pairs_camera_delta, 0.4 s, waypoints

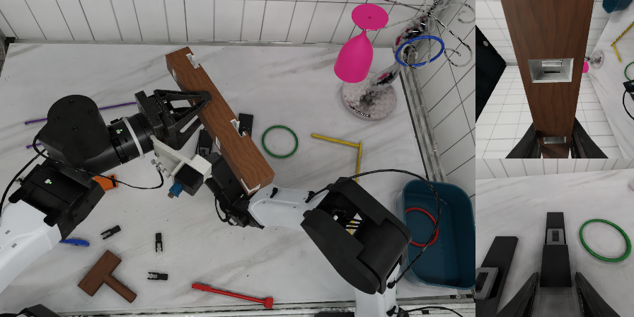R 7 -1 911, 8 -48 87, 99 16 0, 50. L -53 -79 570, 85 -43 29, -8 44 89, 32. Camera 849, 6 -42 -90

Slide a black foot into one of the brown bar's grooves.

R: position x=-2 y=-2 z=+3 rotation rx=+0.0 ry=-1.5 rz=-0.9 grip=-1 | L: position x=+0 y=+1 z=+1 grip=-12
